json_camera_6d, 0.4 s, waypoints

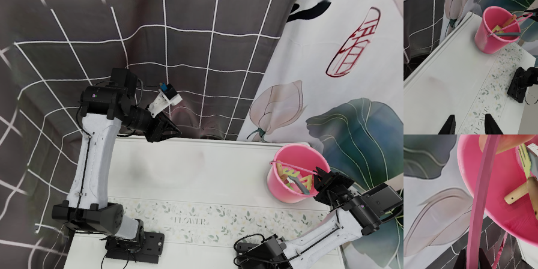R 367 118 716, -9 -48 87, -45 80 39, 13. L -78 -11 657, 72 24 65, 45 55 -71, 31. Camera 913, 2 -53 -85
{"right": {"position": [0.367, 0.118, 0.716], "rotation": [0.886, 0.362, 0.289, -0.454, 0.801, 0.390], "gripper": 0.013}, "left": {"position": [-0.078, -0.011, 0.657], "rotation": [0.526, -0.801, -0.285, 0.451, 0.547, -0.705], "gripper": 0.031}}

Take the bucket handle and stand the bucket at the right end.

{"right": {"position": [0.369, 0.117, 0.711], "rotation": [0.917, 0.316, 0.242, -0.391, 0.830, 0.398], "gripper": 0.012}, "left": {"position": [-0.078, -0.012, 0.657], "rotation": [0.526, -0.801, -0.285, 0.451, 0.548, -0.705], "gripper": 0.032}}
